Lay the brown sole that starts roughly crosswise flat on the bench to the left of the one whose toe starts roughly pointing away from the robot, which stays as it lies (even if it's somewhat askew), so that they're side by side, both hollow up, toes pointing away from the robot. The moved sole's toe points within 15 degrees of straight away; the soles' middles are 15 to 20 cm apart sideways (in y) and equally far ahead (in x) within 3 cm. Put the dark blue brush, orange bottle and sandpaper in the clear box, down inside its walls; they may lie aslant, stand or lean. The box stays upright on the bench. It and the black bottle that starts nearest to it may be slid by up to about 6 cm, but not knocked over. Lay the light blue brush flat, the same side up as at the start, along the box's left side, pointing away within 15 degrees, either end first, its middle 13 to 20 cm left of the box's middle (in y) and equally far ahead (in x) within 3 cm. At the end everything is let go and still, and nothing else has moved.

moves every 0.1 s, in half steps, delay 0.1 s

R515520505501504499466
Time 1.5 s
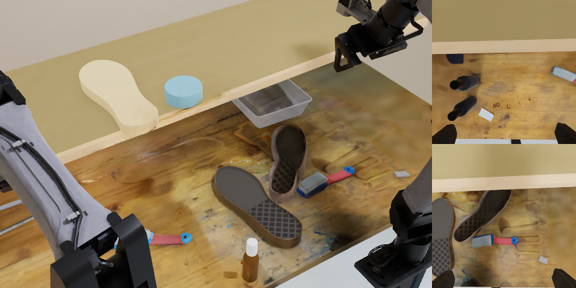C539 R567634479476587543587499550092 L414637387476590537585501552092

R529540511503506500466
R545558509503510500482
R549552511510510502500
R539538509514508503500
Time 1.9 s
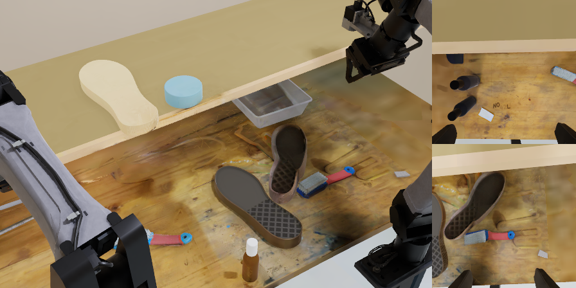C539 R572644480481590539590500544059 L414637387476590537585501552092

R537540509515506505500
R537544509515508505500
R537548509514508506500
R535548508517508506500
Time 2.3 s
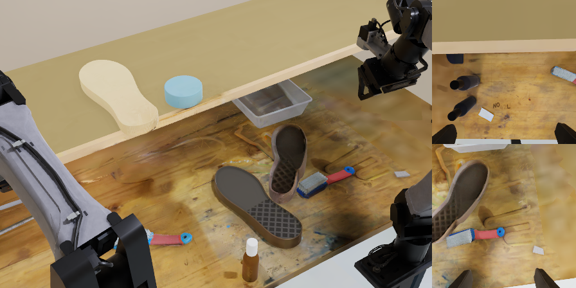C539 R582656479486590542593498535059 L414637387476590537585501552092

R535546508520508506500
R535546505520508506500
R535544505523508506500
R535546508523508506500
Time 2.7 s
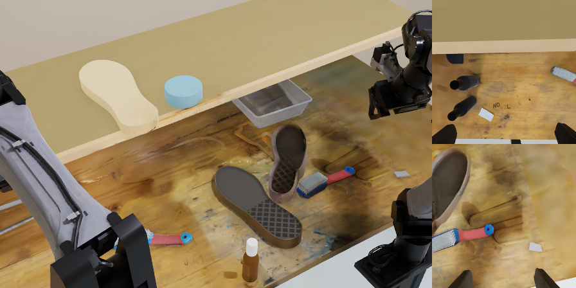C539 R589667477488588545596499528059 L414637387476590537585501552092

R534546506521508505500
R534546509523506503500
R535548511521506502500
R535546511521504502500
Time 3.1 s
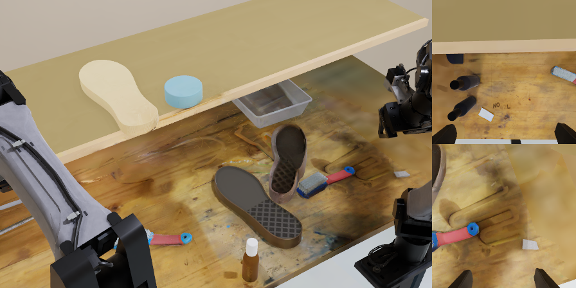C539 R597680474492586550598499518059 L414637387476590537585501552092

R535546511520504500500
R534540512520502500500
R529532513518500499500
R524520516518498499500
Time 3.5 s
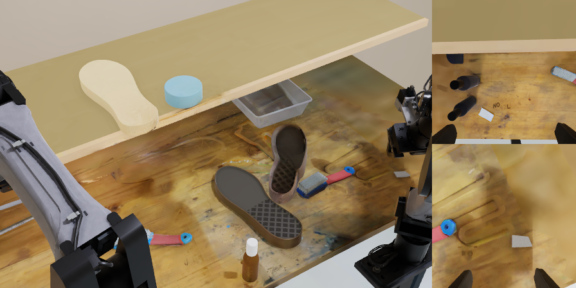C539 R603690472495586552599499511059 L414637387476590537585501552092

R517514514516498499500
R511514512513498502500
R508514509508498503500
R506512506508496503500
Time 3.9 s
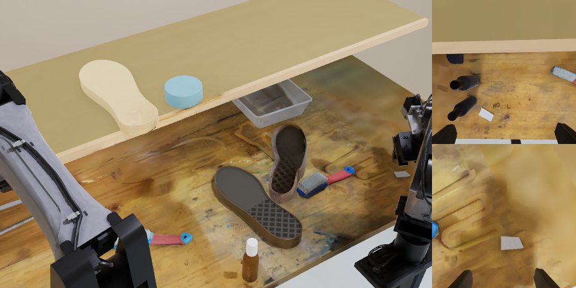C539 R607695472497584555600498508059 L414637387476590537585501552092

R503510506507496502500
R501508504506496503500
R501508504506496503500
R503510503506498503500
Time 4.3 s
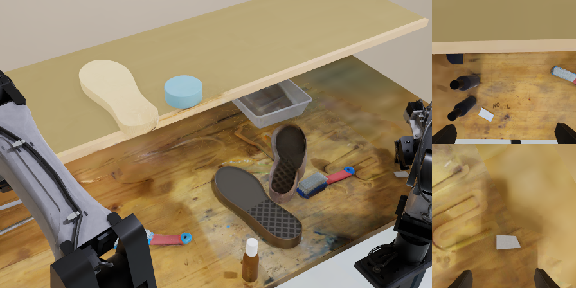C539 R609697472498584555600498507059 L414637387476590537585501552092

R498508504506496503500
R497502506506496503500
R496496507506496503500
R496496507506496503500
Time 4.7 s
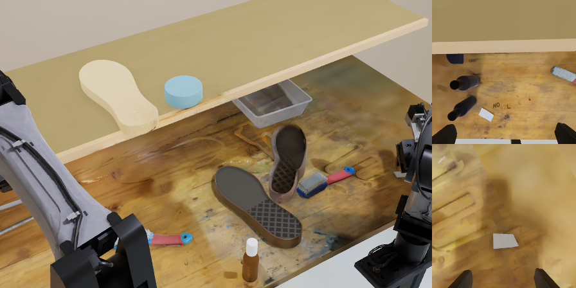C539 R609698472498584555600498506059 L414637387476590537585501552092

R493496507506496503500
R493496507506496503500
R494498506504496502500
R496498501
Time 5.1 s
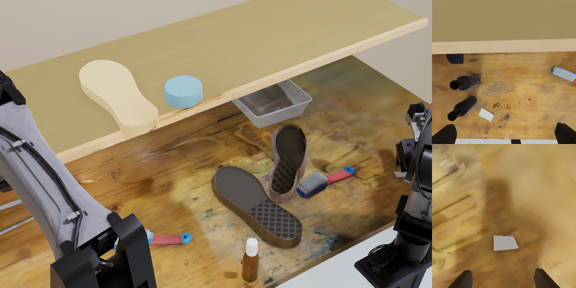C539 R609698472497583556600499507059 L414637387476590537585501552092

hold
hold
hold
R505518520504504499500
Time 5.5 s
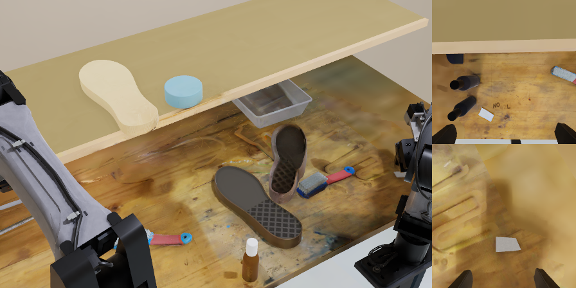C539 R608698472496582556600499508059 L414637387476590537585501552092

R512536538507506499500
R510552545504506499500
R508550545504506499500
R508538537506506497500
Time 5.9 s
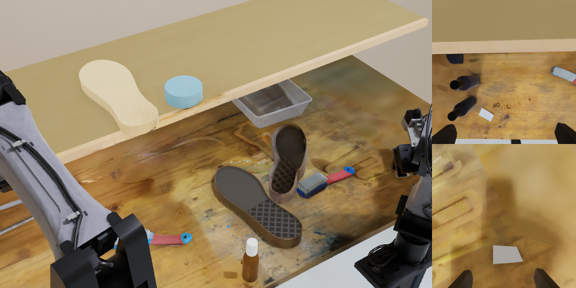C539 R608705475494583555600501509059 L414637387476590537585501552092

R512526533507508493500
R514522523503508494500
R510522513500506494500
R510514507499506496500
